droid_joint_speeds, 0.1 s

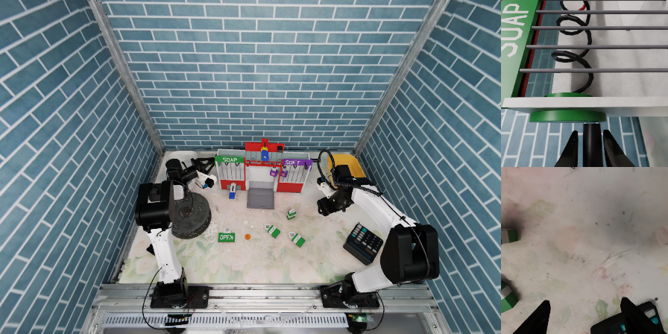R joints 5 87 64 -54 -1 -17, 308 -274 108, 22 4 -98, 37 -93 4, 68. L joints 8 123 65 55 60 91, 518 227 164, 61 -79 -2, -3 0 -100, 25. Camera -126 60 893, 64 -1 -77, 0 -100 1

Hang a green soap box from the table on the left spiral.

[0.26, -0.13, -0.15, 0.02, 0.03, 0.01, 0.26, 0.00, 0.00, 0.00, 0.00, 0.00, 0.00, 0.73]
